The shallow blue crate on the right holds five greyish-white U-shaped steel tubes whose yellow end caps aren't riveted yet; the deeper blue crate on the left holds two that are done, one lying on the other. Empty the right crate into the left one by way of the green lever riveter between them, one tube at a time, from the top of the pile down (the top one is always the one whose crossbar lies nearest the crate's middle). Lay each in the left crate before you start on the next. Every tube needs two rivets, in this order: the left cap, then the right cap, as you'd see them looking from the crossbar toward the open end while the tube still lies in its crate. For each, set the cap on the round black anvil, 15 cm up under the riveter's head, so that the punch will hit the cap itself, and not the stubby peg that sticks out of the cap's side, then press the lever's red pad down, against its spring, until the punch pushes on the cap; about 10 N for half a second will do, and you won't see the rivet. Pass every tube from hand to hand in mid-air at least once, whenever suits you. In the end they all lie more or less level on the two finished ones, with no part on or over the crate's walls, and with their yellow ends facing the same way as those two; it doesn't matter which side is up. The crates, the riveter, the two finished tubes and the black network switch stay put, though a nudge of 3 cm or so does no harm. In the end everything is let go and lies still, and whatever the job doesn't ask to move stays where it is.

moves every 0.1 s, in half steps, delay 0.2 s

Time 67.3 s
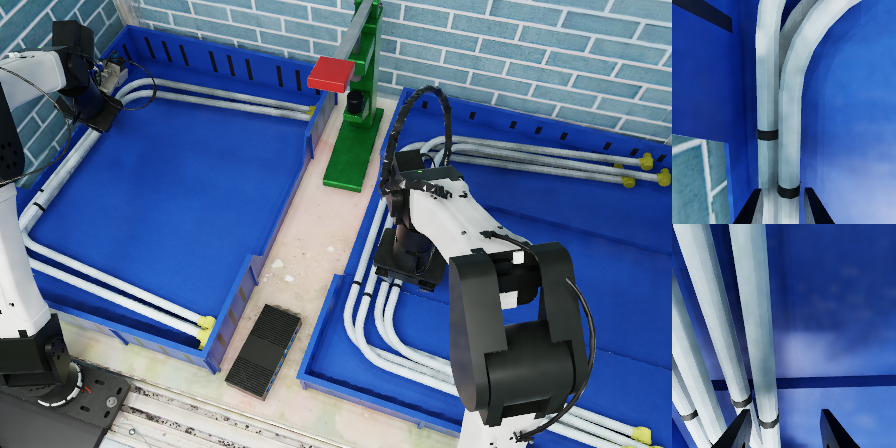C558 R523692343500600502593500464044 L375692434478591535589533468025

R499522503496498499474 L527384460505490488500
R500522500496498499485 L530396463505490484500
R505522496494498495500 L540400462507486477475
R505520496494498495500 L550400459507484470475
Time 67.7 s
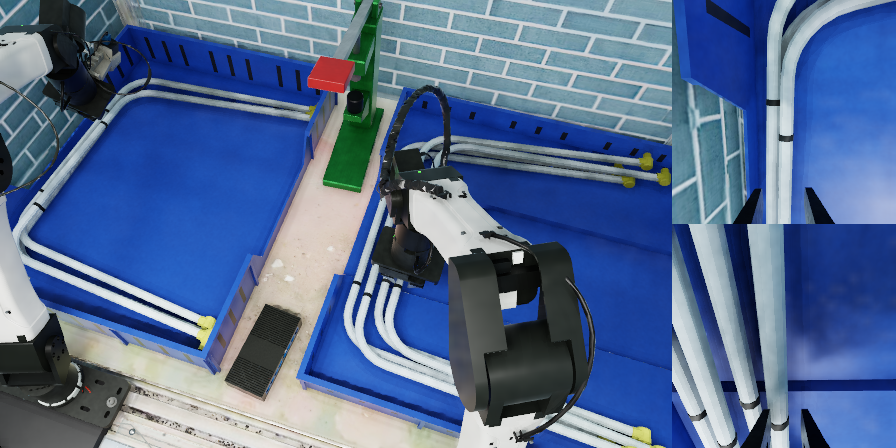C558 R522692344499600503593502464019 L379678429480591535590531471025

R505520496494498495500 L548406460507484468491
R505522496494498495509 L554404460508482466500
R505522496494498495509 L554408458508480466500
R505520496494498495505 L556414457508482466500
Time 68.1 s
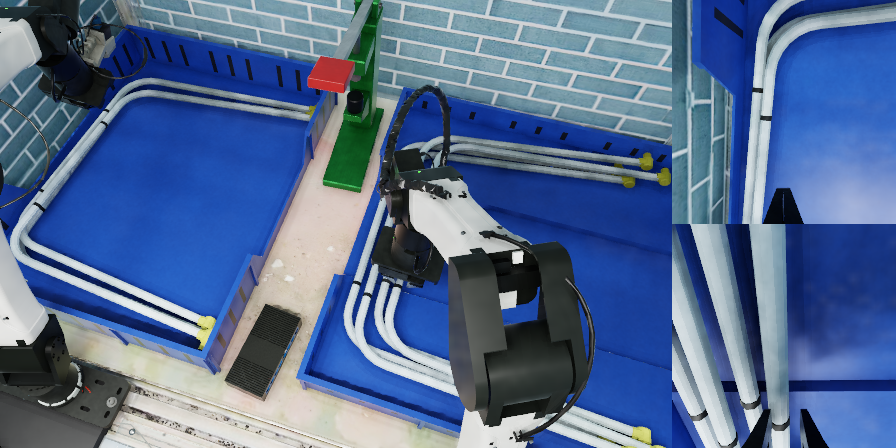C558 R521692344498600503593502464019 L385668424488593535595520478000

R504510499 L540430468509486474500
R503502501 L535436472508488479500
R503502501 L530444474507490481500
R503504501 L531448473505490482500
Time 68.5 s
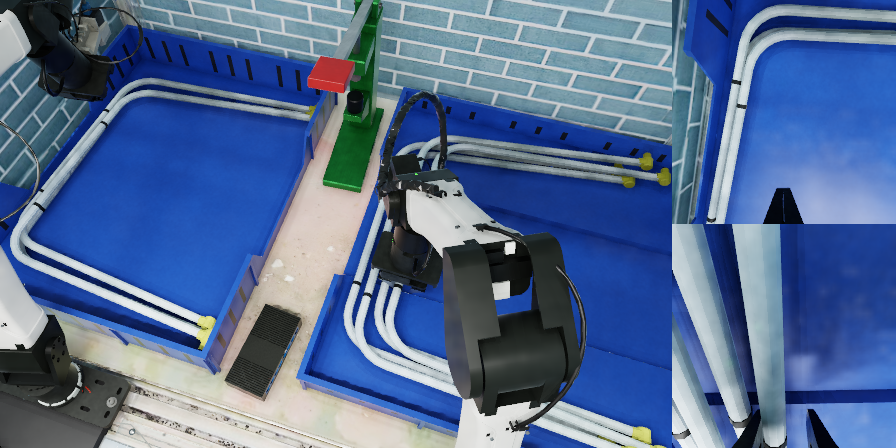C558 R522696344500600499594500465026 L392660420498593537599508487000

R503504501 L528450475505492484500
R502504499 L523452478506494486500
R502506499 L519454479507496487500
R500506500 L517456480505496490500
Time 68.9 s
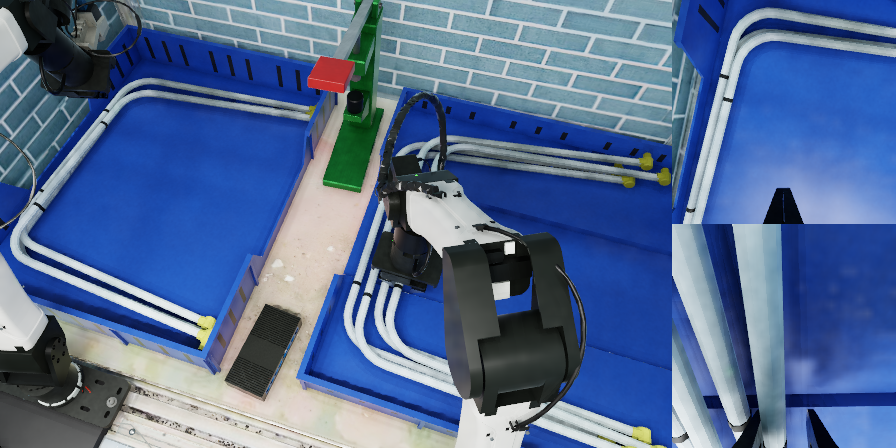C558 R522696344500600500594500465026 L396657418503593538600500492000

R499506498 L517458480505496490500
R499506498 L519460479505496490500
R499504498 L515462483506498492500
L510464484506500494500
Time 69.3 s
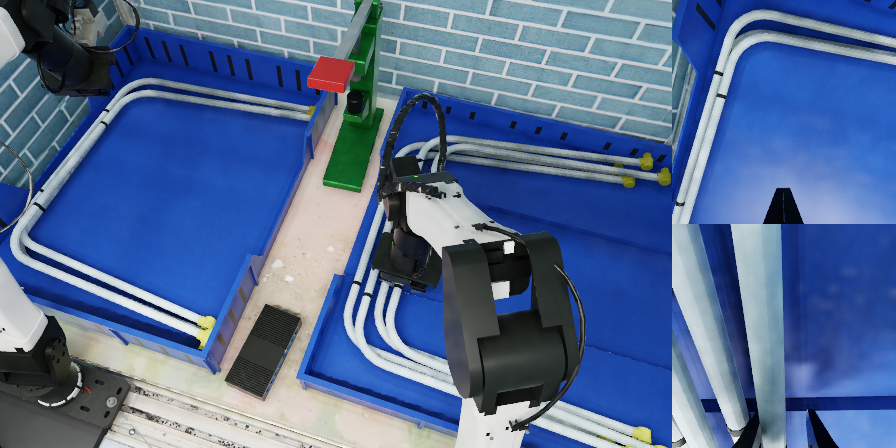C558 R522697344500600501594500465026 L398654416505592539600497495000

L506470486505500494500
L504474486
L502476487
L502476487
